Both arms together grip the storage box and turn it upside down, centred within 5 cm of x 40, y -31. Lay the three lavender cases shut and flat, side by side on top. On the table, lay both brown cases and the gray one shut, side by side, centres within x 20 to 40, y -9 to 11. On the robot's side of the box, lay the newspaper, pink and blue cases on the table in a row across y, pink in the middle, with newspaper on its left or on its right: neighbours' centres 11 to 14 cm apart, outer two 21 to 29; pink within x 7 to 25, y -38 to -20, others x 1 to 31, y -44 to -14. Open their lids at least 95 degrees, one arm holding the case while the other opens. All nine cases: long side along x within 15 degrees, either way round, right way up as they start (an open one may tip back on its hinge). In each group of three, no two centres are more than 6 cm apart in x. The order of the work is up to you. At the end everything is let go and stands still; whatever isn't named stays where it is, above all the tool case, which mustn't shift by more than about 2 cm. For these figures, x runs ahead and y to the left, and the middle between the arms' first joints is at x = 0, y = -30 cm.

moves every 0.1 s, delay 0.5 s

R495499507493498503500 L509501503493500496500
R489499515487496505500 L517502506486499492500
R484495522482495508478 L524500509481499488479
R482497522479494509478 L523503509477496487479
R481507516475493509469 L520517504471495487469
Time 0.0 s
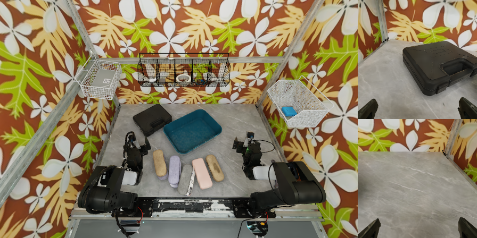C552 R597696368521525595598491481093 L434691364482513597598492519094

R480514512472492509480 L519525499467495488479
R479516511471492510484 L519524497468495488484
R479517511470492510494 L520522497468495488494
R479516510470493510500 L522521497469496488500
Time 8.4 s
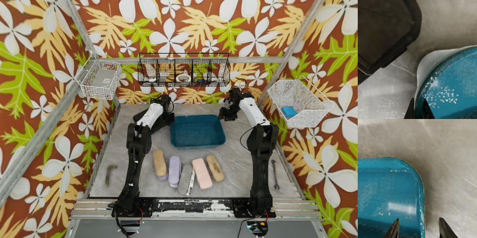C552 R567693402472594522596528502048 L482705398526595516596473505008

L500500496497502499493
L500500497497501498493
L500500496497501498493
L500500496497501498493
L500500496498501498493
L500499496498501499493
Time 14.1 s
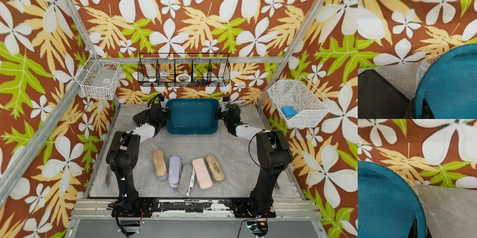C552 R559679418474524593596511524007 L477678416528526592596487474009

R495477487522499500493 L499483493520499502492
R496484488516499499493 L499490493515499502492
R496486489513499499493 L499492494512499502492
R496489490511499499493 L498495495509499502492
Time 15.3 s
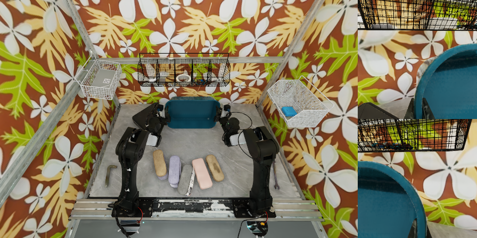C552 R559674416474479594596500527007 L477674415529482594595499470009

R496493492505499499493 L498498497504499502493
R496493492505499499493 L498498497504499502493
R496493492505499499493 L499498497504499502493
R496493493505499499493 L498498497504499502493
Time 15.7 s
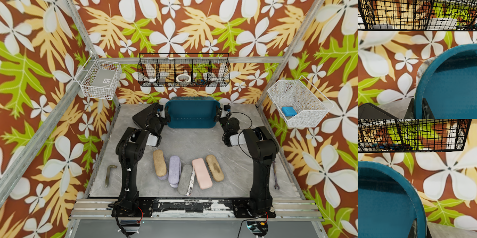C552 R559674416474479594596500527007 L477674415530482594595499470009

R496494495504499499493 L498498499503499502493
R496494497503499499493 L498499499502499502493
R496494497503498499493 L498499500502498502493
R496494497503498499493 L498499500
R496494497502499499493 L498499500
R496494497502499499493
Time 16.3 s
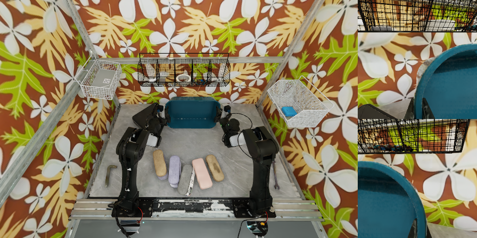C552 R559673415474477594597499526007 L477674414530480593595500469009

R496494498502498499493
R496494498502498499493
R496494498
R496495498
R496495498
R496495498
R496495498
R496495498
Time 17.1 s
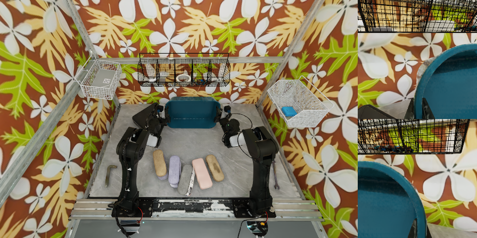C552 R559673415474476594597499526007 L477674414530479593595500469009

R496495498502499499515
R496494498502499499515 L499498500500500501493
R497493496502499498533
R502493495501500498522
R507491488500500493520 L499501501
R515486483501502489509 L499501501498501498492
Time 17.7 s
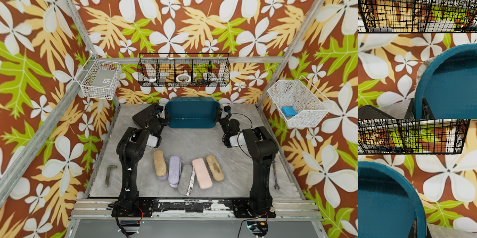C552 R559673415474476594596498526008 L477674414530479593595500469009

R516481480501502483510 L499501501497500498492
R514477481502501479506 L498502501497500498492
R512480488501502476505 L498502501497500498492
R508485494501501474500 L498502501497500498492
